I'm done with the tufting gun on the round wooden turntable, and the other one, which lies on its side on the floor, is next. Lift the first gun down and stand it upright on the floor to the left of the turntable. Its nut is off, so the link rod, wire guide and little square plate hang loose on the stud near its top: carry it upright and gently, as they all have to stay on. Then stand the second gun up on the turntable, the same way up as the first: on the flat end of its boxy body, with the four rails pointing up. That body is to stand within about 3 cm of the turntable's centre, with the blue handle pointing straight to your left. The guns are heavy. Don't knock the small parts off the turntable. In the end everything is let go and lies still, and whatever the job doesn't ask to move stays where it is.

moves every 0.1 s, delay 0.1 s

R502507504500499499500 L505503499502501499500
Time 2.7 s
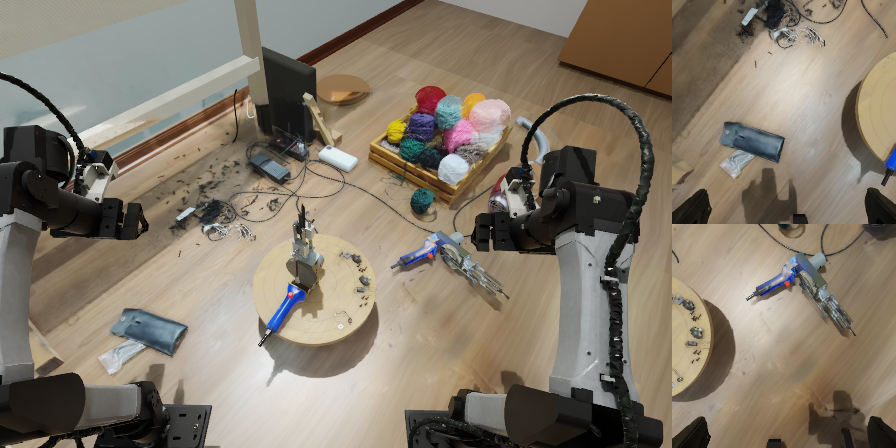C551 R581633347500589546600500499094 L404631349502588547600498498093

R503513507500497498500 L511506499504502499500
R506525514501494496500 L521509498508504498500
R509531519502492494500 L528506500514505497500
R510528521503492494500 L525503502515504497500
R512526524505492493500 L527502506517504496500
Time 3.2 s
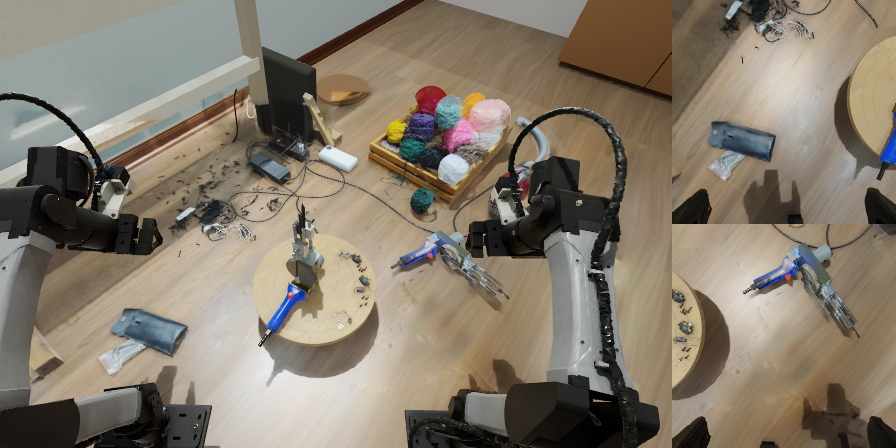C551 R582645350500591542600498505094 L412638345507587549600497492093

R513526526506491492500 L529503509518504496500
R514533528505490492500 L533506508519505495500
R512524523504492494500 L523499509517503496500
R512524525505492493500 L521497510518502496500
R512526526506492493500 L524498511518502496500
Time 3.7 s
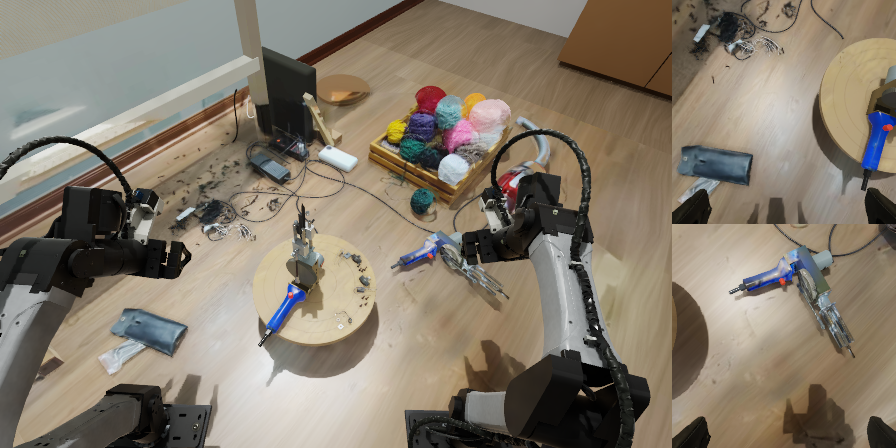C551 R586656358502589545599491514094 L423644344516578560598494483093

R513534526505490493500 L530505508518504495500
R512526522503492494500 L522498509516502496500
R512525523504492494500 L521496511517500495500
R511525525505491493500 L524496511519501495500
R512533526504491493500 L531502507519503494500
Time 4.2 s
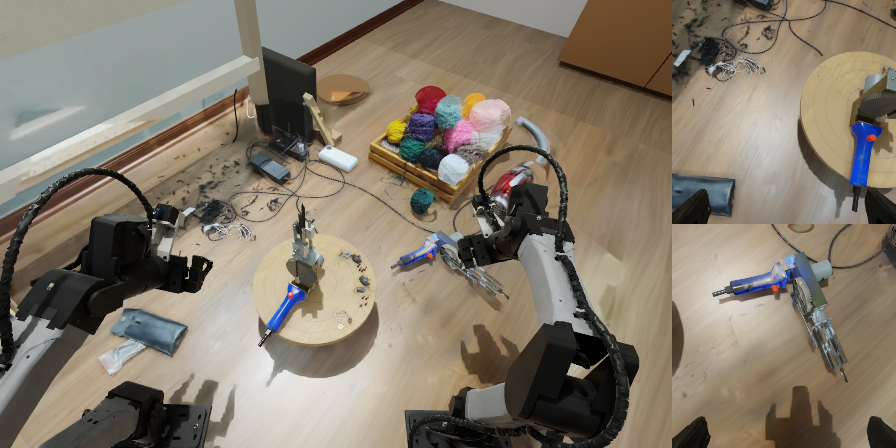C551 R589668365503588547596484523094 L434651343524570568596493473093

R510527521503493494500 L522496508517501495500
R512526522504492494500 L522492510518500494500
R513526523505492493500 L524493511519500493500
R514534526504491493500 L530499507520502492500
R510528520503492495500 L522494508517500493500
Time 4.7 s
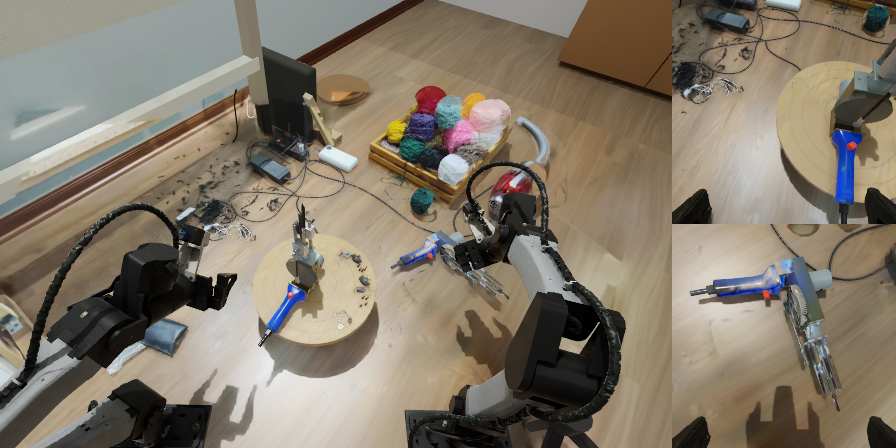C551 R593682372504587548592478532094 L446659341532560574593495464093

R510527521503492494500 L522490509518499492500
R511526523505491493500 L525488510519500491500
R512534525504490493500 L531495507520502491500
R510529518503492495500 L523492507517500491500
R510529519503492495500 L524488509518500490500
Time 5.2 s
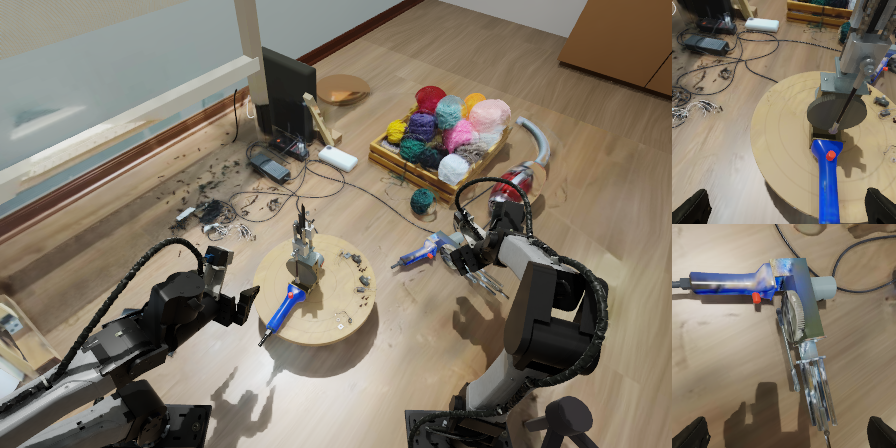C551 R596695379505587549587472541094 L456665340539548578590498456093

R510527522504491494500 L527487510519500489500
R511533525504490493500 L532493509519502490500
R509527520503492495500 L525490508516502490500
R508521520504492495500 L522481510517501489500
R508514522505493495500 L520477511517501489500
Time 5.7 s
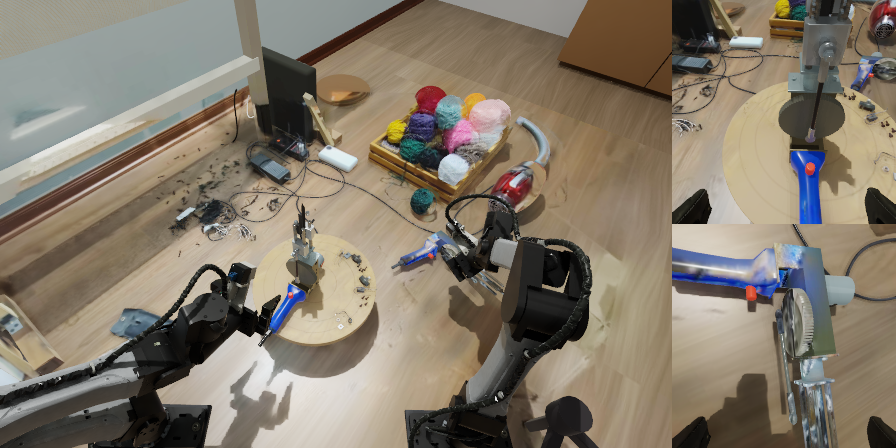C551 R598707384506586550581466549094 L466671342544538581588500452093

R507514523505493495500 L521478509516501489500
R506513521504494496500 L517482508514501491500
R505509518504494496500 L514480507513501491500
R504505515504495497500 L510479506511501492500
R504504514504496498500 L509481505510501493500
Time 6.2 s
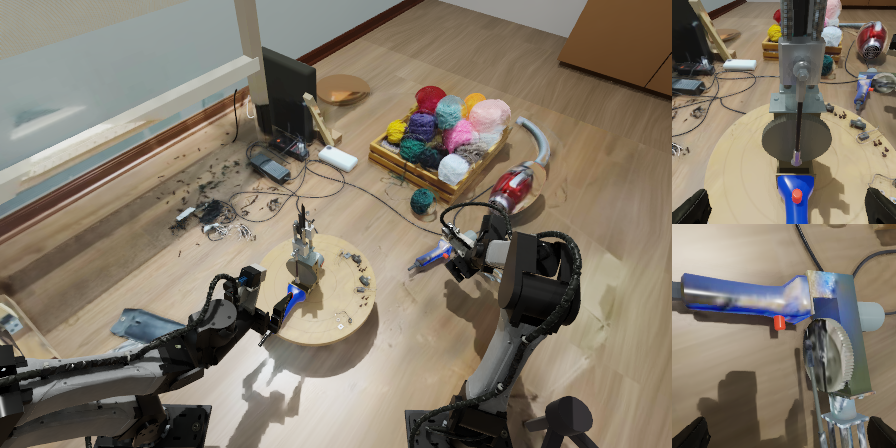C551 R600714389506585552576462553094 L472672344548528583586501450093

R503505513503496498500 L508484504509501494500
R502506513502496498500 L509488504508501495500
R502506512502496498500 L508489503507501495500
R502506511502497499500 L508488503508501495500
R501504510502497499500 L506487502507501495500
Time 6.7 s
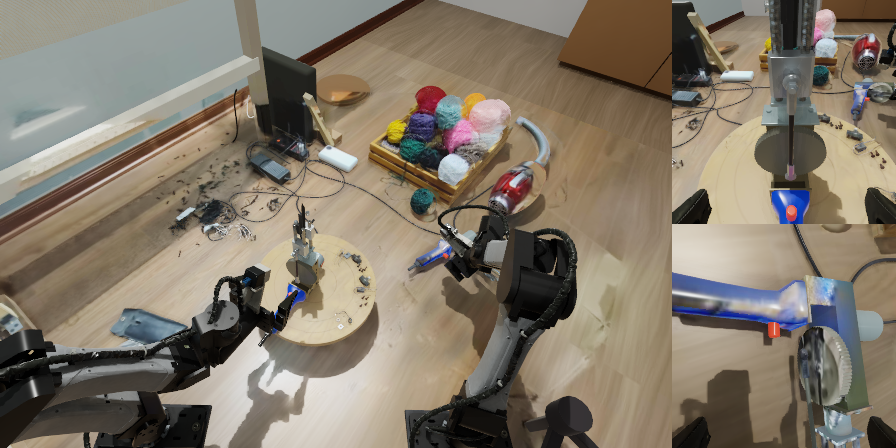C551 R601716392507584554573459555094 L474671345550522584586501449093

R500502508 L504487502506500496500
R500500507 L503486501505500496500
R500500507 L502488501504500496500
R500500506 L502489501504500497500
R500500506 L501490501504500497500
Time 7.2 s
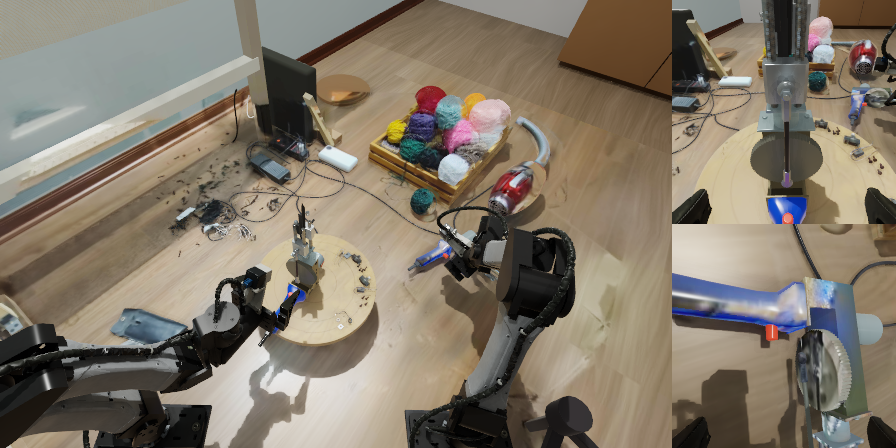C551 R601717393507584554572458555094 L475670345551520584585501448093

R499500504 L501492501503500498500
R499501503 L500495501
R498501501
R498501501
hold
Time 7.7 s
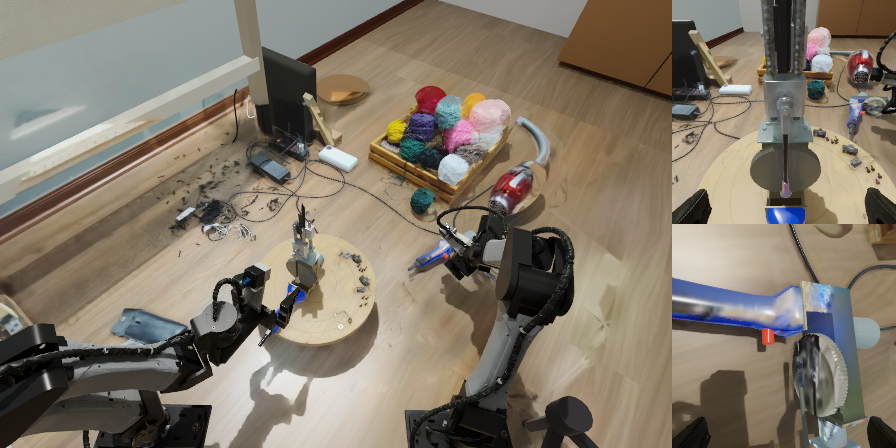C551 R601717394507583555571458556094 L476668345551516584585501448093

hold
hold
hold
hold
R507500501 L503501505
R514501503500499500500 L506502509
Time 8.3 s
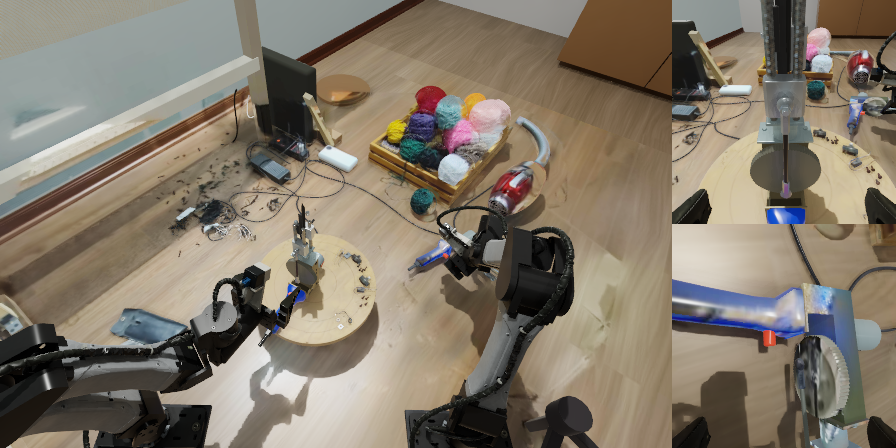C551 R601717394506583555571458556094 L476668345551516584585501448093

R527503506500497500500 L512502518
R538507506499496500500 L517497526
R531508502498496500500 L517489524503501496500
R521518505497496501500 L520488525503502495500
R510525508496496502500 L521490525503502496500
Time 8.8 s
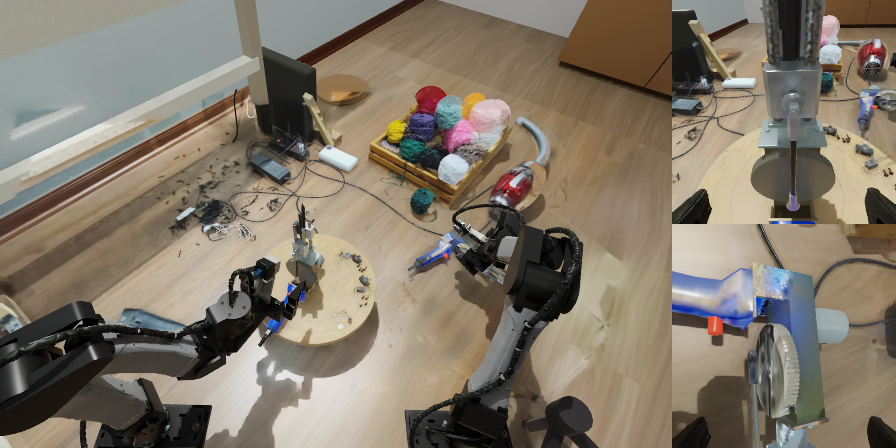C551 R614718399507581558570455555094 L479672353549520585587502450093

R504524508496496502500 L519491522502502496500
R500524505496497502500 L517492519502502497500
R498519504497498501500 L514492517502503497500
R499517506 L514493517502502497500
R499516505 L513494515502502498500
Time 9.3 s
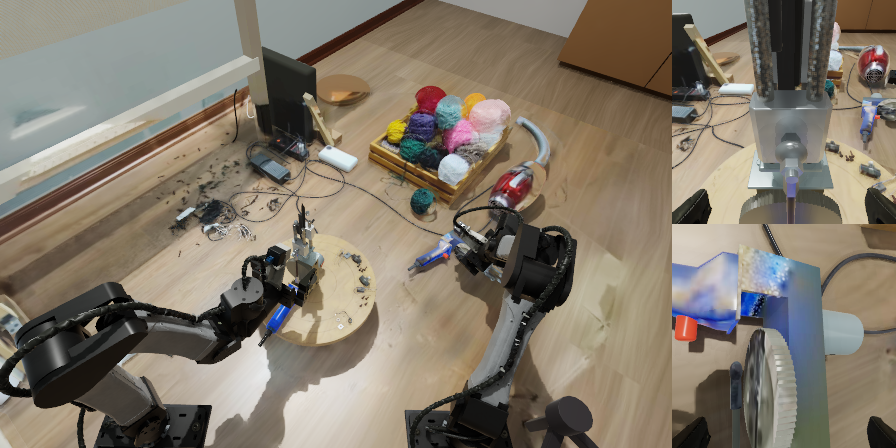C551 R616726404504583556568457559094 L483672361549519585587502450093

R499514504 L512494512502502498500
R499509503 L509493509502502498500
R498507504 L508493509501502498500
R498506504 L508493508501502498500
R498508505 L509494510501502498500
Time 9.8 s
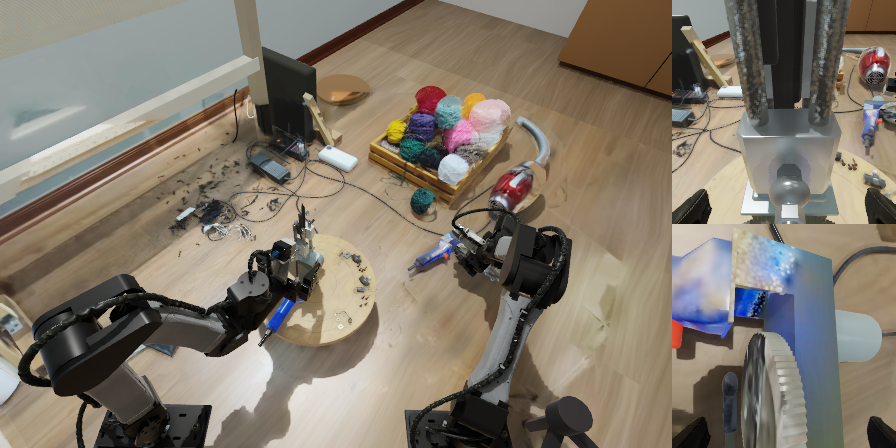C551 R616730405503583556569458559094 L485672363549517585587502450093

R497510505 L509497509
R497510504 L508498509
R497507502 L506497507
R497504501 L505495505
R497502500 L505495504
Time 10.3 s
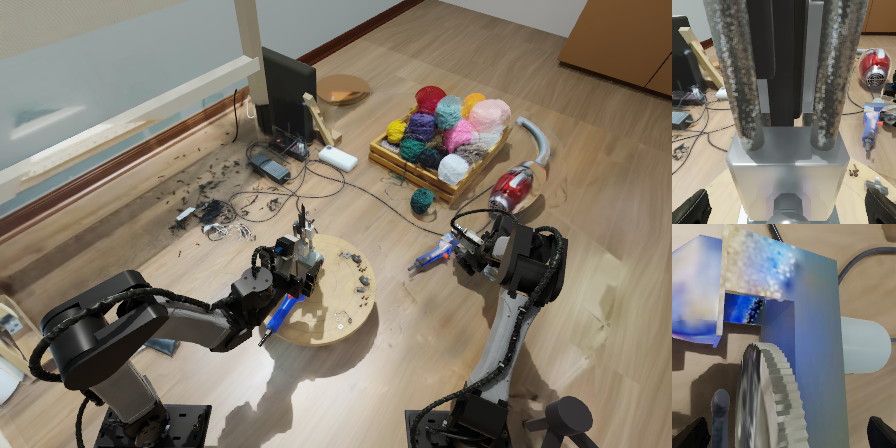C551 R616732407503583556568458559094 L486672365549518585587501450093

R497502500 L505495504
R497502499 L505495504
R497502499 L504496503
R498502499 L503498501
R499502499
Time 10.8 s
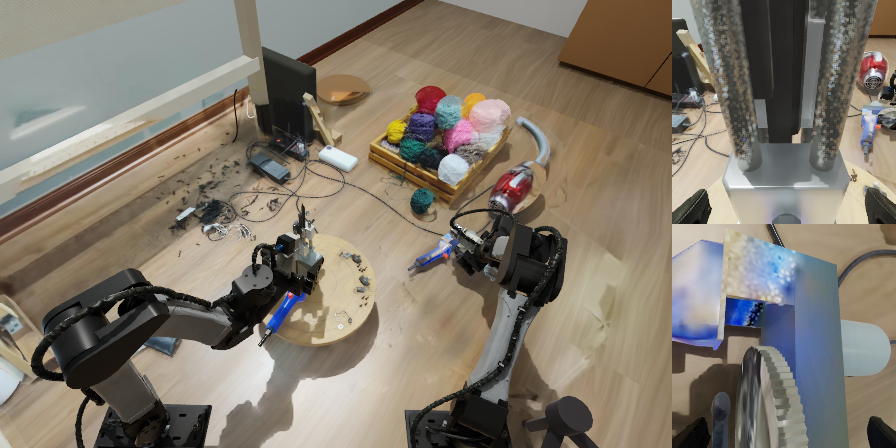C551 R615732407503583556568457560094 L488671366550517585586501449093

R500502498
R500502498
R500502498
R500502498
R500502498
R500502498
R500502498
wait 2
R500501499500500501460 L499500500500500500460
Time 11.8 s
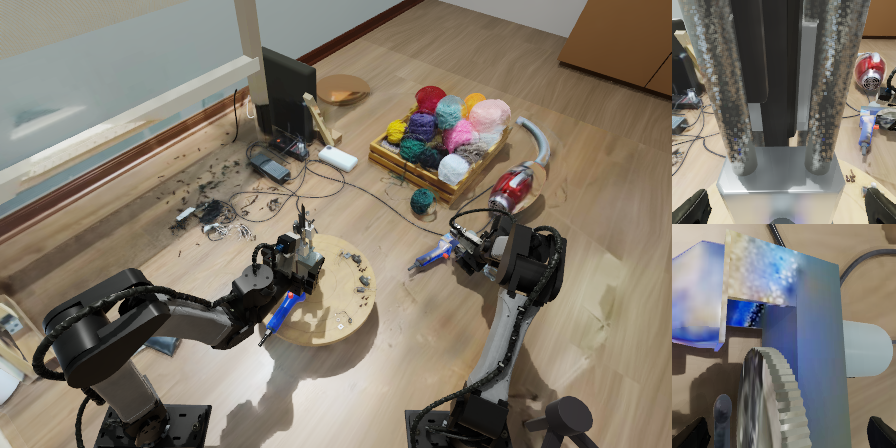C551 R616732407503583555568458559094 L488671366551516585586501448093

R499501499500500501460 L499500500500500500460
R499501499500500501460 L500500500500500500460
R501500500500501500460 L500500500500500500460
R501499500500501500460 L499500500500500500460
R501500500500501500460 L501500499500500500464
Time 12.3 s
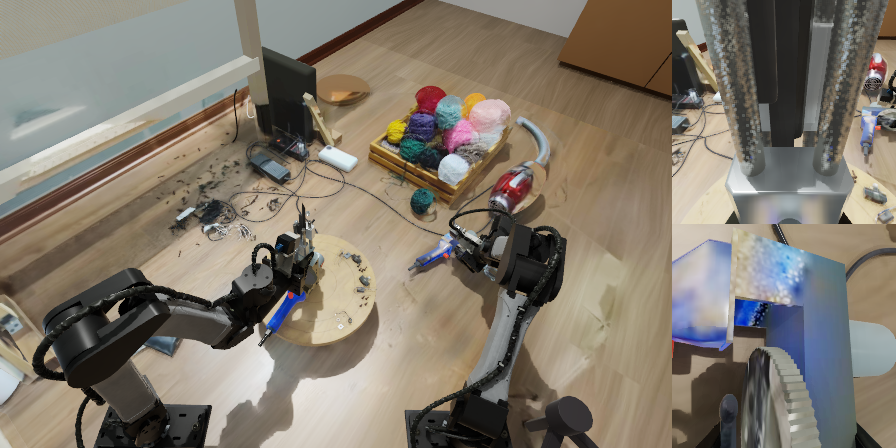C551 R615733407503584555568458560065 L488671366550516585586501449038

L501500499500500500464
L501500499500500500464
R501493503 L501495499
R502487505 L501491500501500499490
R504471510 L500482500503500497490
R506456516 L500473501504500496490
R505442519501501501490 L501467500505500495490
R505431523504501501490 L502461500506500494490
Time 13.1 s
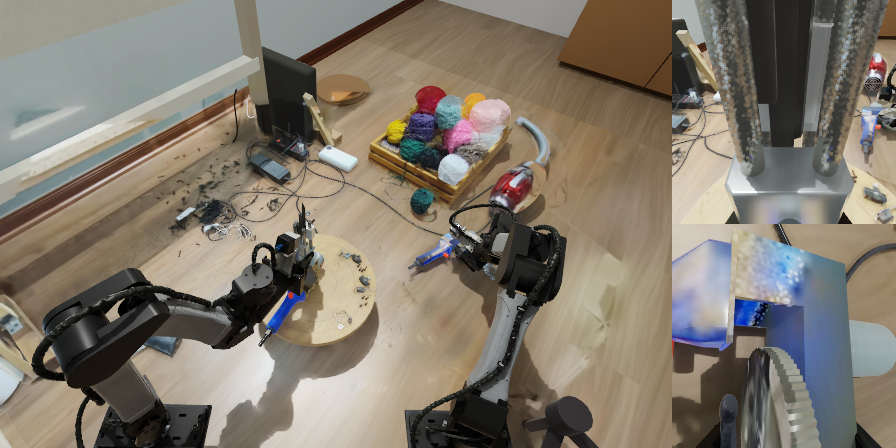C551 R615732406503587549570464562065 L487671366550517585586500449038

R505433524508501500490 L502461500506500494490
R506423530511501500490 L502456501508500492490
R506424533514500499490 L502456502509500492490
R507425534516499498490 L502456502509500491490
R508427537519499497490 L503456502509500491490
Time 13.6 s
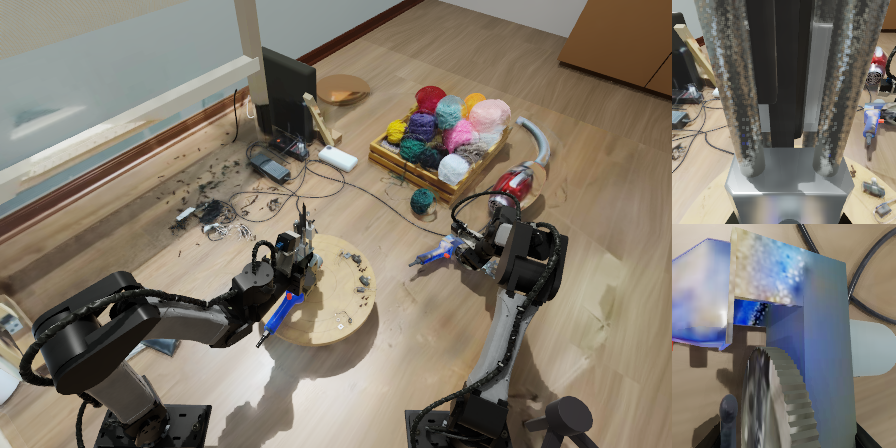C551 R614730403500592539573473563065 L487671366550520584586501449038

R508427539520499496490 L503457502510500491490
R508427539520499496490 L503457502510500491490
R508427539520498496490 L503457502510500491490
R509428539520498496490 L503457502510500491490
R509429539520498496490 L503458503510500490490
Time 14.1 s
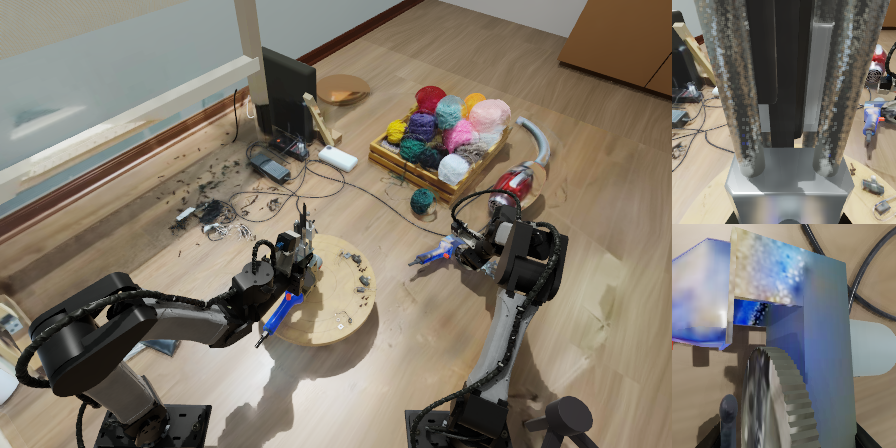C551 R614729402500593537573475563065 L487671365550522584586501448038

R510431539521498495490 L503459504510500490490
R509435536520498496490 L504459505510500489490
R500431528517503501490 L504452505512500488490
R492432518513508506490 L505445505513499486490
R488444510509510508490 L505442505513499485490
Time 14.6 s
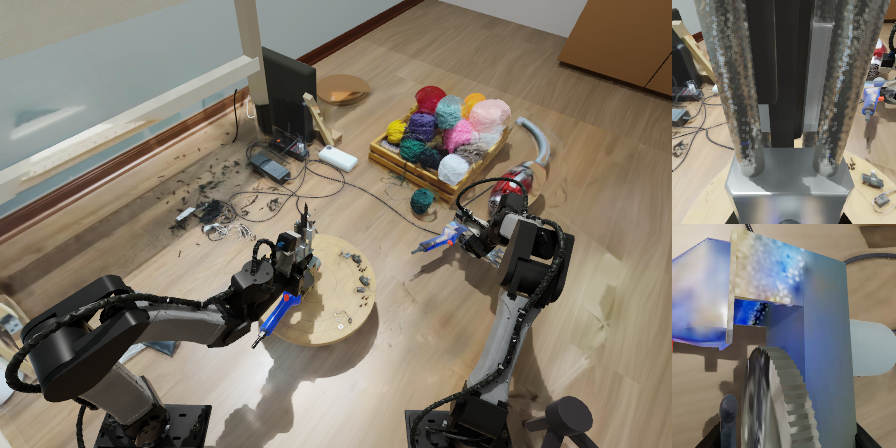C551 R615714409501588548574467558065 L487671365550524583585503448038

R482453499504512512490 L505435506514499483490
R477462492501514515490 L504428507516499481490
R480474489498513514490 L504428507516499481490
R479474486498514515490 L505429507516499480490
R477471485498516516490 L505432506516499481490
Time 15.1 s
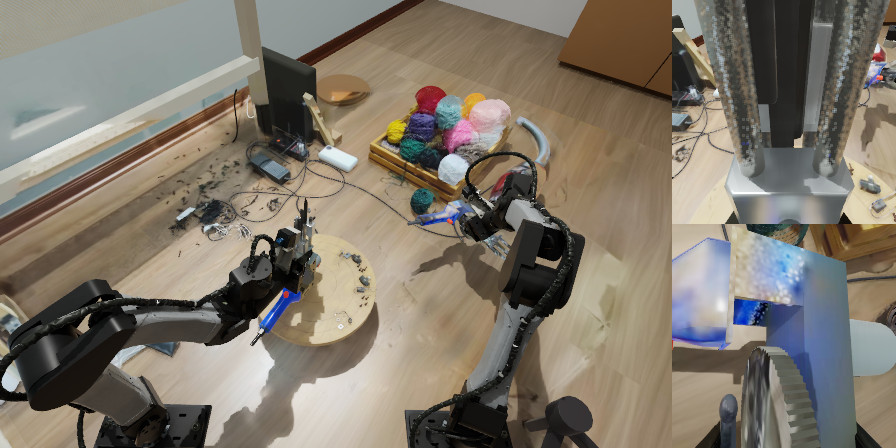C551 R607697408496587550586477546065 L487665365551521584585503448038

R481475487498514514490 L504437505515499482490
R477473486498515516490 L503442505514499483490
R473474486497515517490 L503444505514499483490
R476482487497513515490 L503444505514499483490
R471483486495513516490 L503444505514499483490
